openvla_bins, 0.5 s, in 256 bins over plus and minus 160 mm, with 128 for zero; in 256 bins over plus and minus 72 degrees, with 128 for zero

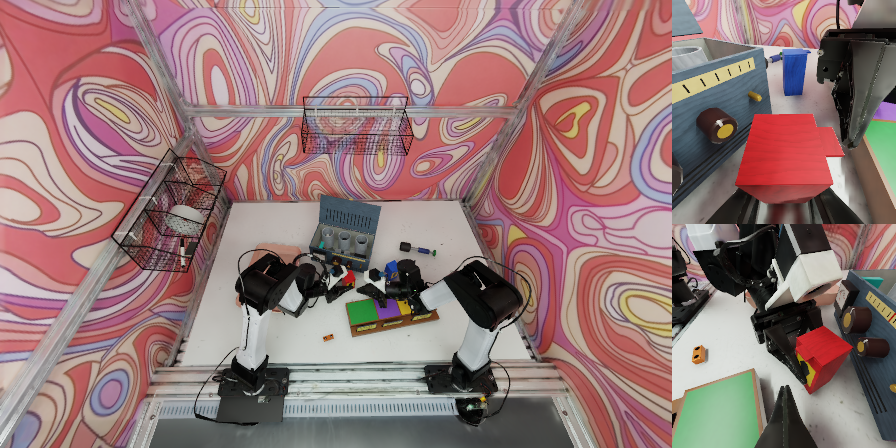R 85 233 886, -93 11 34, 15 -74 66, 0. L 41 218 936, 89 -6 45, 35 73 -59, 36. Camera 886, 0 -64 -77

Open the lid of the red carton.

118 126 132 128 128 128 1 128 128 128 128 128 128 58
